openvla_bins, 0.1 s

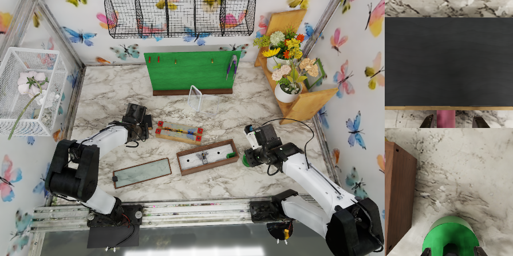R 238 108 893, -12 12 99, 93 -32 16, 38. L -234 21 975, -6 5 100, 99 -15 7, 34. Camera 901, 0 -45 -89

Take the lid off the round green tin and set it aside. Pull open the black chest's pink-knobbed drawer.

128 128 128 128 128 128 102 128 128 128 127 128 128 96
